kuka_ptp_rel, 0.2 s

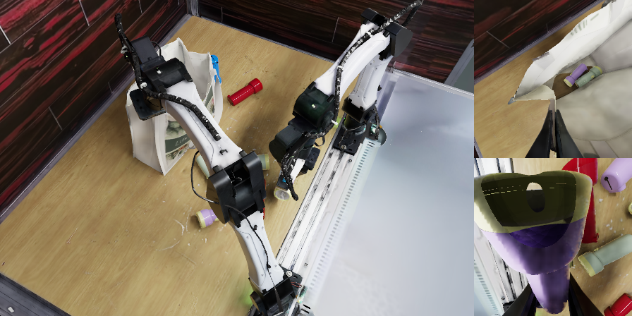R joints 70 91 64 -56 2 -22, 103 -26 80, 7 9 -99, 100 4 7, 36. L joints -29 120 132 -68 0 6, 452 66 252, 48 -25 -84, -55 -84 -7, 3. Camera -17 518 969, 25 -48 -84, -89 -46 0

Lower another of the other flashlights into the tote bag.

R: PTP_REL {A1 -4.67, A2 -5.81, A3 3.03, A4 -4.78, A5 0.86, A6 -9.11}
R: GRIP(0.0)
L: GRIP(0.0)
